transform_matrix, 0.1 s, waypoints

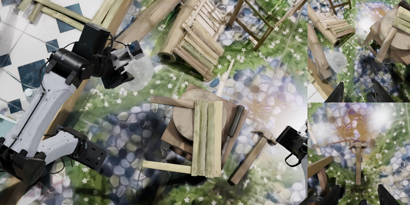R 346 -349 332, 30 -6 -95, -22 -98 -1, 61. L 270 229 529, 40 -42 -81, -67 -74 4, 48. Camera 33 27 1363, 21 10 -97, 44 -90 0
right matrix: 0.929 -0.216 0.300 0.346 -0.208 -0.976 -0.057 -0.349 0.306 -0.010 -0.952 0.332; gripper: 0.061
left matrix: 0.618 -0.674 0.405 0.270 -0.531 -0.738 -0.416 0.229 0.579 0.042 -0.814 0.529; gripper: 0.048

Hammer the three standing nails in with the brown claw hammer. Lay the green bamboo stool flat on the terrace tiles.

right matrix: 0.917 -0.243 0.317 0.359 -0.231 -0.970 -0.075 -0.349 0.325 -0.005 -0.946 0.250
left matrix: 0.428 -0.839 0.336 0.271 -0.624 -0.543 -0.562 0.184 0.654 0.031 -0.756 0.512; gripper: 0.047
